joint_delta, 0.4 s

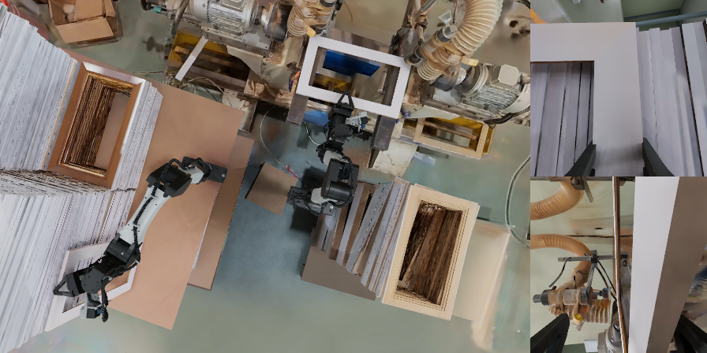R joints 3 98 26 67 0 90, 432 -227 168, 100 4 -8, -8 -1 -100, 93. L joints 163 97 94 -5 34 -79, -465 482 408, -63 77 -12, 1 16 99, 37. Camera 5 10 1349, 3 -2 -100, 28 -96 3

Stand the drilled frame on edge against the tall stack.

R499500501494497500501 L500508499490499507463
